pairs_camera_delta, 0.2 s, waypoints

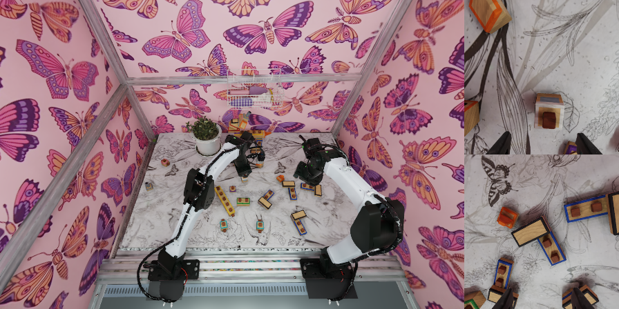R 312 110 876, -3 40 91, 87 47 -17, 48. L 63 86 992, 22 54 81, 27 77 -58, 53. Camera 908, -2 -62 -79

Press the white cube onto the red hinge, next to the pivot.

R: position x=+0 y=+0 z=+0 grip=+1 | L: position x=-1 y=+9 z=-3 rotation rx=-1.8 ry=-1.1 rz=+0.9 grip=-1
